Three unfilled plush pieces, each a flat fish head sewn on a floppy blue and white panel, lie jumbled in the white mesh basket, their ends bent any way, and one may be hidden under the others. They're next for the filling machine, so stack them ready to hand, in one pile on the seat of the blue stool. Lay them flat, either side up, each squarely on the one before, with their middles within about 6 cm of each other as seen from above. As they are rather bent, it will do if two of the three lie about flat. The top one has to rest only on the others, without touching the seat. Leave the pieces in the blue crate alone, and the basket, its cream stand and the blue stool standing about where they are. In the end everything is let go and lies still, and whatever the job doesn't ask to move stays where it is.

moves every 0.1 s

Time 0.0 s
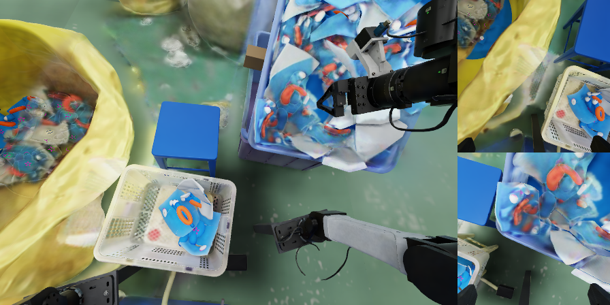C567 R574583317486589544596502528095 L394584270490591540597500523095

L509508506500500500460
L518517512500500500460
L534531522500500500471
L543537529502498501491
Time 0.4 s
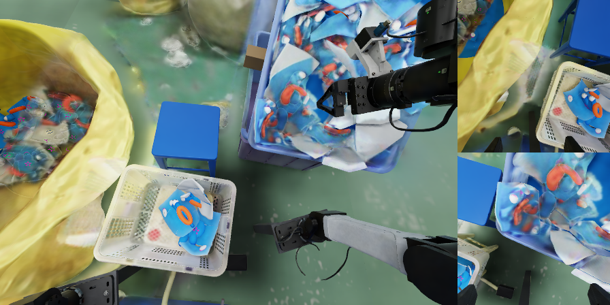C567 R574583317486589544596502528095 L403593274494593537598500518049

L548540531504495501495
L547541532506492501500
L546541527508491500500
L547542523510491499500
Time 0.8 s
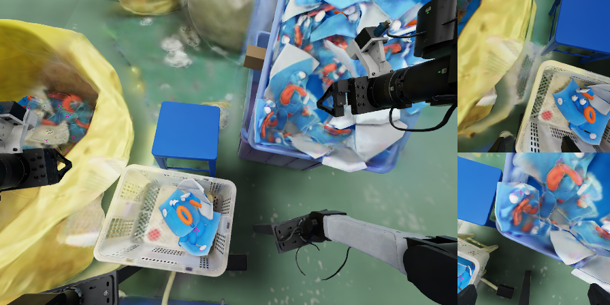C567 R574583317486589544596502528095 L422611280494593535599500515047

L549544516511492497500
L551543512513492495500
L552542508514492493500
L553540506515493492500
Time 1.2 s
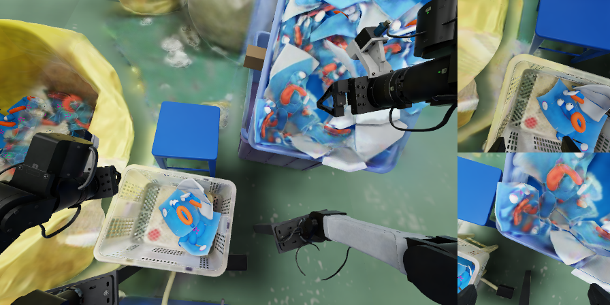C567 R574583317486589544596502527095 L441630279497592539599497514047

L555539505515493492500
L556541504515493491500
L557543504514493491500
L557543504514493490500
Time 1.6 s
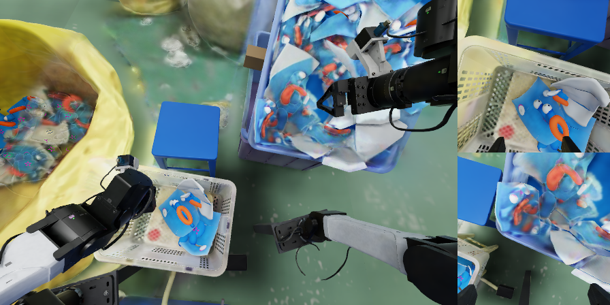C567 R574583317486589544596502527095 L459647274502589546599492512047

L559541505515493490500
L560540505515493489500
L561540505513493490500
L561540504511492491500
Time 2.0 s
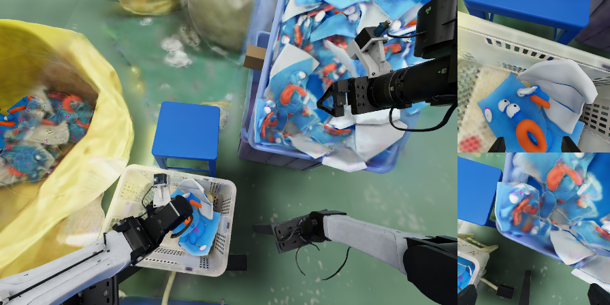C567 R574583317486589544596502527095 L477666270506586551599487510047

L557532506510492491500
L554523509510493491500
L540513510509493492500
L528510508507494495500
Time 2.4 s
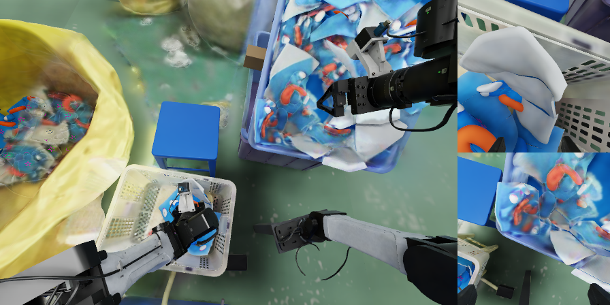C567 R574583317486589544596502527095 L493676270510582556597480511047

L513505507505494497500
L505501506504495499500
L500499506504496500500
L500498506503497501500
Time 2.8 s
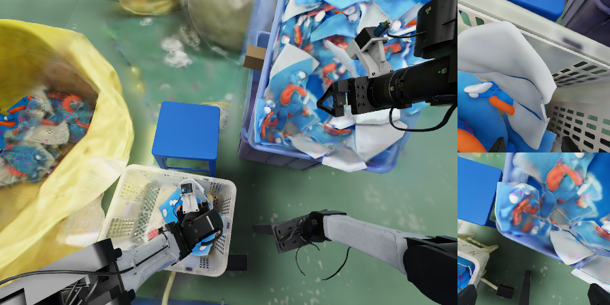C567 R574583317486589544596502527095 L496677270511581558596477514047

L500499505503498501500
L499500504502498502500
L498501503
L498501501
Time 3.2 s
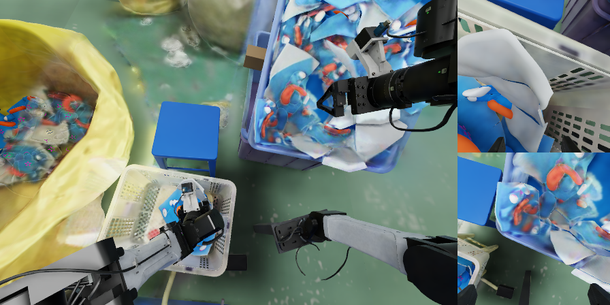C567 R574583317486589544596502527095 L496677272510580559596477515047

L498501500
L498501499
L499501499
hold
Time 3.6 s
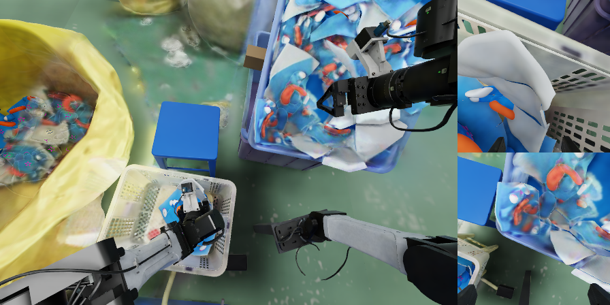C567 R574583317486589544596502527095 L496677271508580560597479515047

hold
hold
L503505503500500499500
L506509507500499498500
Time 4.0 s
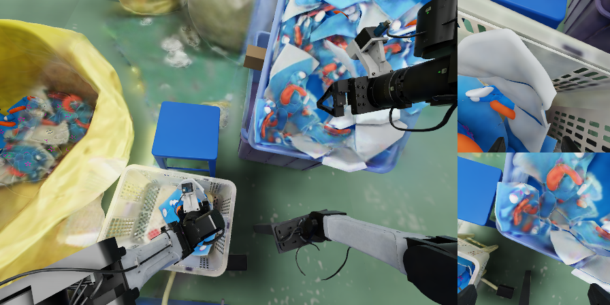C567 R574583317486589544596502527095 L496678271508580559597479515047

L509515512501499497500
L512517516501499495500
L511516518501499495500
L509514519501499496500
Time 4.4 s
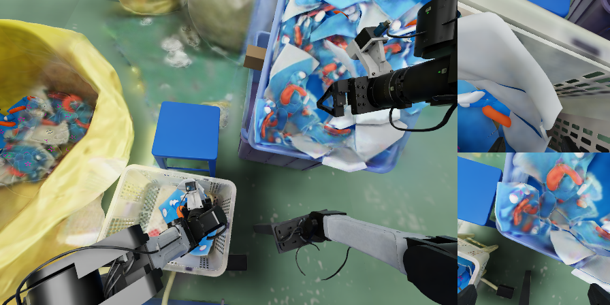C567 R574583317486589544596502527095 L498684275507580560596479517047

L508511517501501496500
L507509514500502497500
L506507510500502497500
L506505508500502498500
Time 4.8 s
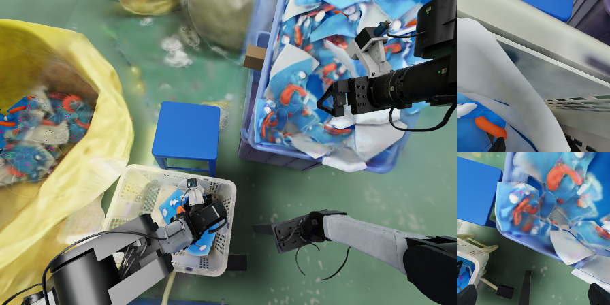C567 R574583317486589544596502527095 L499688279508579561596477518047

L506503505500502498500
L504501504499502498500
L503500503499502498500
L503500502499502498500
L503500502499502498500
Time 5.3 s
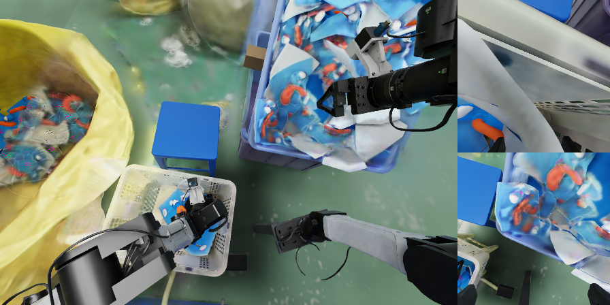C567 R574583317486589544596502527095 L499688279508579561596477517047

L503500502499502498500
L502500502
hold
hold
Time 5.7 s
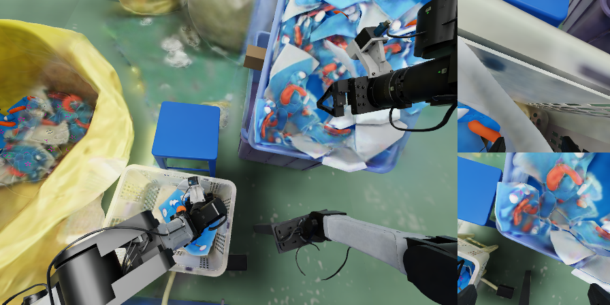C567 R574583317486589544596502527095 L500688280510579560596475516047

hold
hold
hold
hold
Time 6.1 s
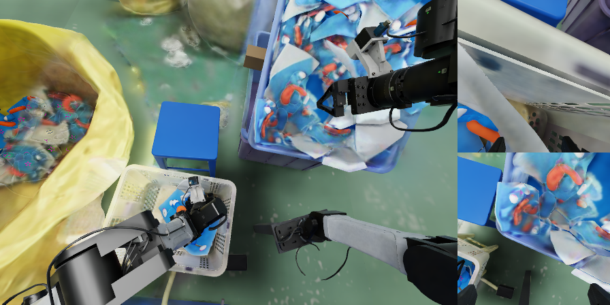C567 R574583317486589544596502527095 L500688280511579560596475516047

L499500499500500500460
L499500499500500500460
L499500499500500500473
L498500499500500501492
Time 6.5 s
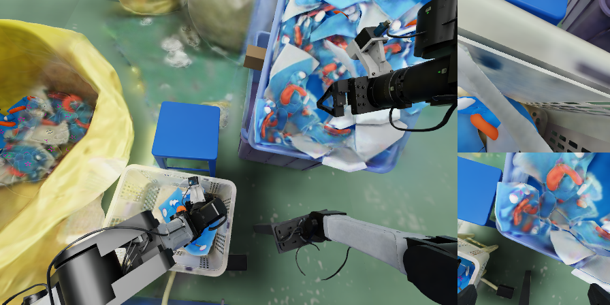C567 R574583317486589544596502527095 L500688280511579560596475516006

L499500499500500500494
L499500500500500500495
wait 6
L501493498
L501488496
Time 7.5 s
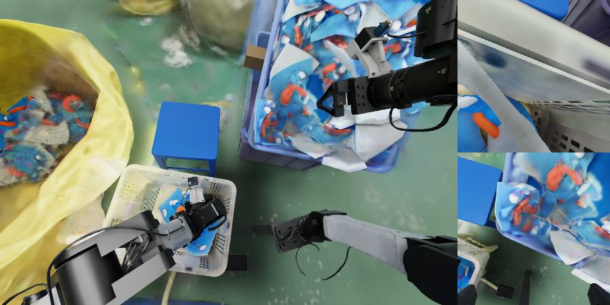C567 R574583317486589544596502527095 L500688279510580560596476516004

L500476491
L501466487
L501460486
L503460486
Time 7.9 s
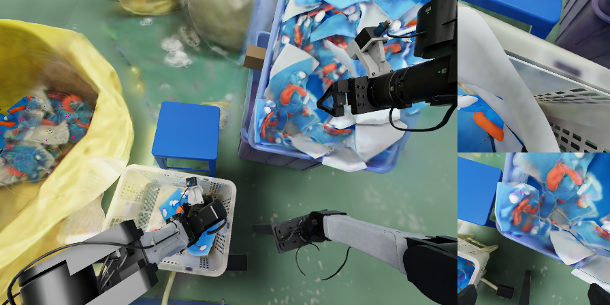C567 R574583317486589544596502527095 L500680277512580559596475515004

L500470488
L497479491
L495488494501497502496
L496491496501498502496
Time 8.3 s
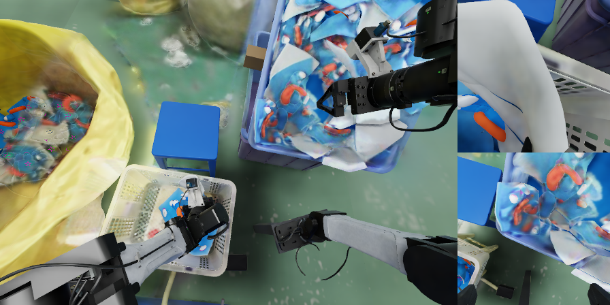C567 R574583317486589544596502527095 L500676274512580559596475515004

L498492498
L500490499
L501490500502498500496
L501489500502498500496
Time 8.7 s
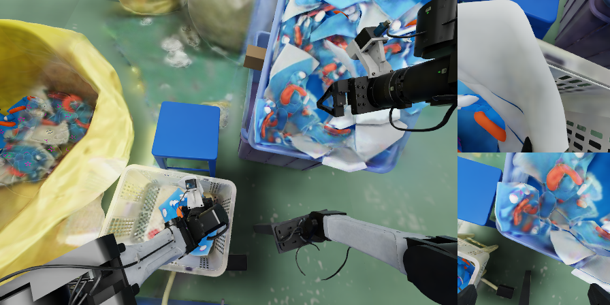C567 R574583317486589544596502527095 L499675274510581558596477515004

L501490500
L502492501
L501496501
hold
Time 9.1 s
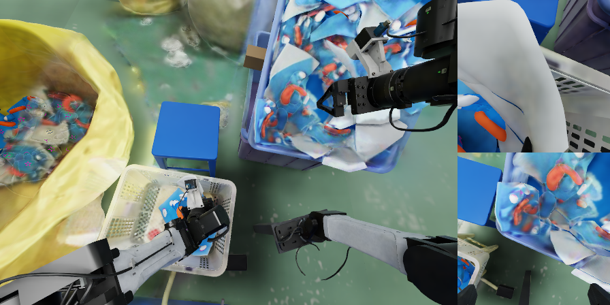C567 R574583317486589544596502527095 L499673274510580560596476516004

hold
L502500501
L502500501
L502500501
L502500501
L502500501
L502500501
hold
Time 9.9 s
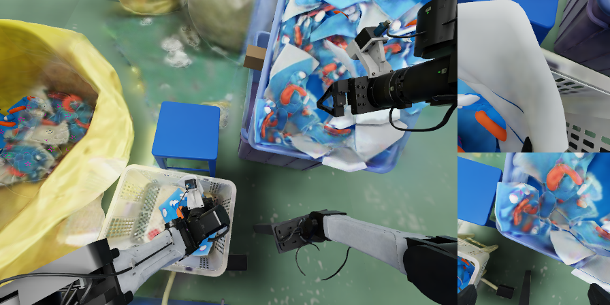C567 R574583317486589544596502527095 L499673274510580560596476516004

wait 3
L501488499501505504496
L501475498502510508496
L502451497503519516496
L503430496505527522496
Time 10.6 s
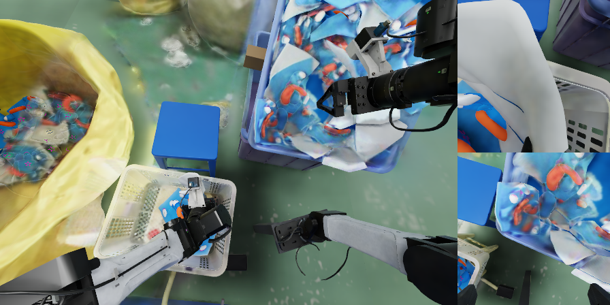C567 R574583317486589544596502527095 L501664274510579560598482506004

L501423497505532528496
L494428496505534533496
L484449502504534538496
L477465509504535540496
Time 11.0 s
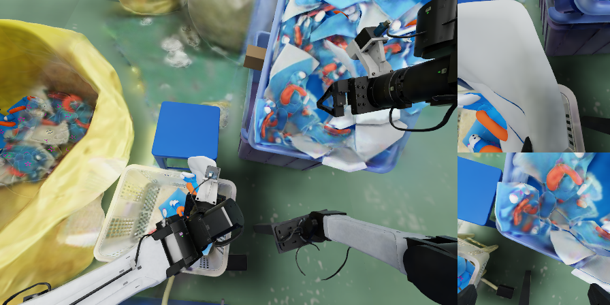C567 R574583317486589544596502527095 L505639276513576563597505475004

L471484521503536541496
L468494534503536539496
L469507546502537537496
L473516554502539534496
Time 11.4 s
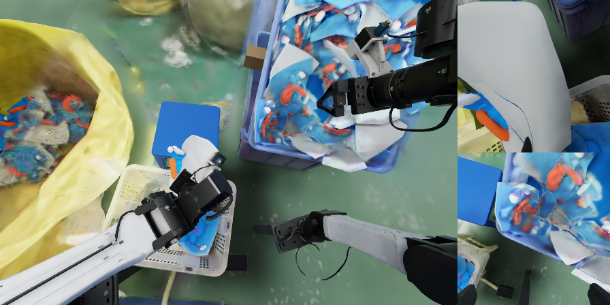C567 R574583317486589544596502527095 L494637288504577564577538449004

L477530560501539532496
L479540564501539530496
L483543564501541529496
L486540565503542528496
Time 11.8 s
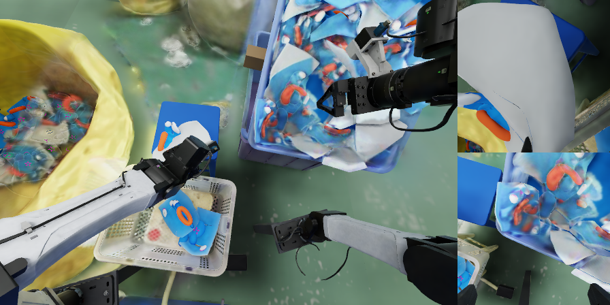C567 R574583317486589544596502527095 L483649308498579561542556429004

L490538564504541526496
L492539562504540524496
L494547558503539524496
L495555555502539524496
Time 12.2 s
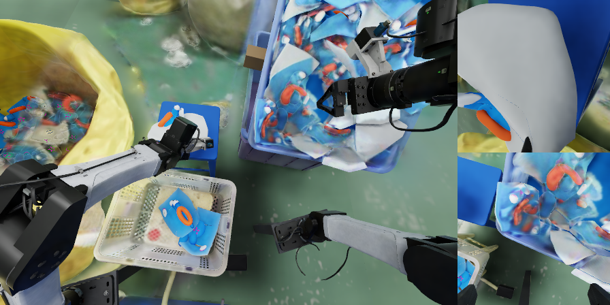C567 R574583317486589544596502527095 L477663327499578563501563422004

L498560545502537523496
L500561536502534522497
L504554521501525515497
L507547512501517507497
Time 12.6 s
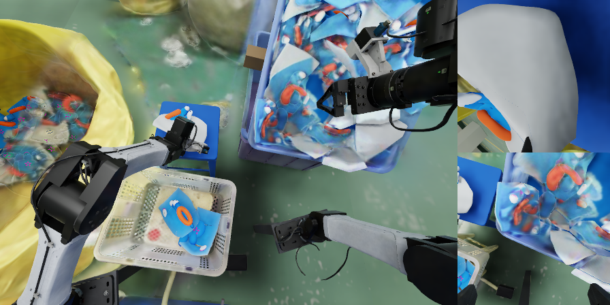C567 R574583317486589544596502527095 L474680337498578563469559426004

L507535506501511502497
L506527504501507499497
L505520504501504497497
L505516504501503497497
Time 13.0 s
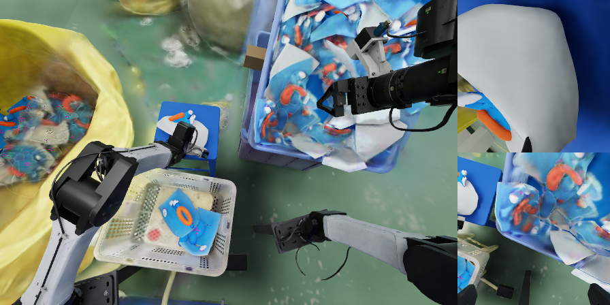C567 R574583317486589544596502527095 L475689338500578563461558428004

L504513502500503497497
L504511501500503497497
L503511500499502497497
L503511499499502497497
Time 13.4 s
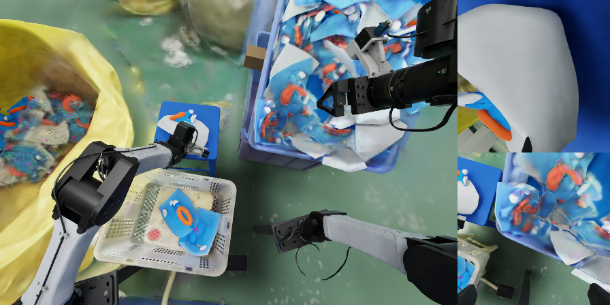C567 R574583317486589544596502527095 L475689338500577564461559430004

L502512498498502498497
L502512498498502498497
L501511498498502498497
L501508498
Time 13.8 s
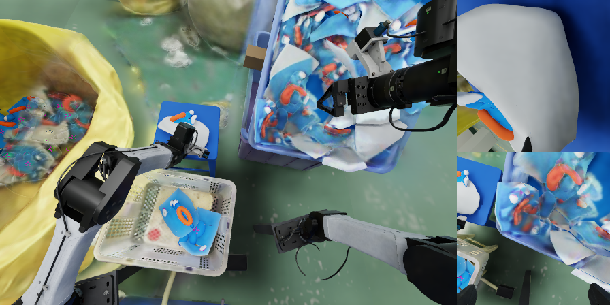C567 R574583317486589544596502527095 L475691339501577564461560430004

L501506498
L501506498
L501505497
L501505497
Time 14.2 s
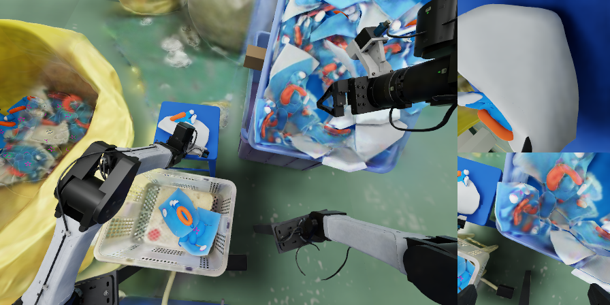C567 R574583317486589544596502527095 L475691339502576565462560430004

L501505496
L501505496
L501505496
L501505496498501500534
L501505496498501500534
L500503497499500501523
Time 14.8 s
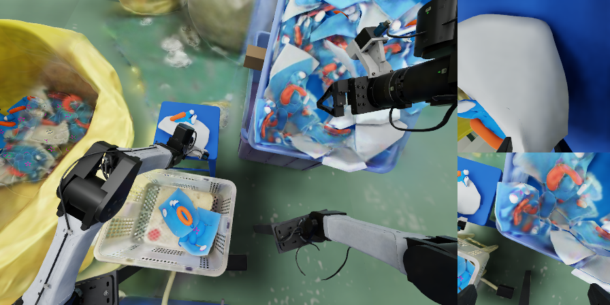C567 R574583317486589544596502527095 L476693338505578562461559429036

L498495501
L498492503502498501500
L498492503502498501500
L498492503
L499492503
L499492502
